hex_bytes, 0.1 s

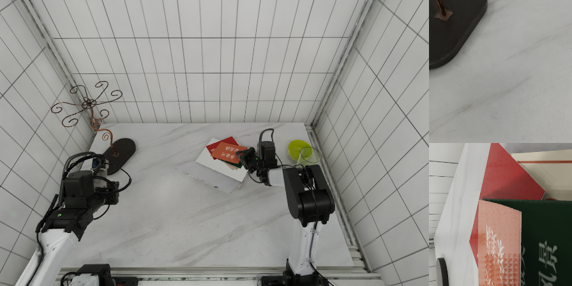R 105 809 614, -55 45 71, 41 88 -24, 19. L -359 701 403, 1 62 78, 100 -1 0, 27. Camera 876, 0 76 65, 100 0 0

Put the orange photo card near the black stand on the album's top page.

82D8297917458067ACBB1800800800800800800AFA
